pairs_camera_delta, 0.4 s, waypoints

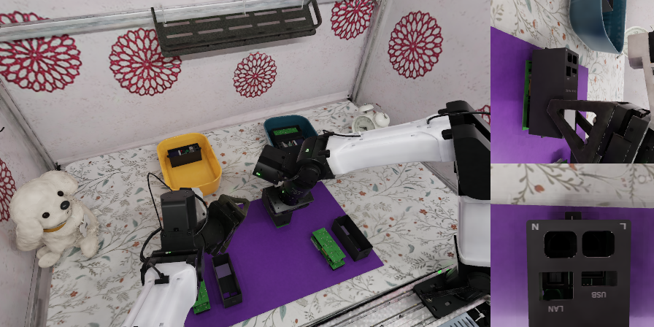R 91 112 741, -14 45 88, 93 -25 27, 41. L -15 113 631, 55 -19 82, 44 -77 -47, 68. Camera 651, 0 -72 -69

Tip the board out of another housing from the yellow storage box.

R: position x=+4 y=-3 z=-3 rotation rx=-0.6 ry=+2.1 rz=+0.1 grip=-41 | L: position x=+0 y=+0 z=+0 rotation rx=+0.0 ry=+0.1 rz=-0.4 grip=+1
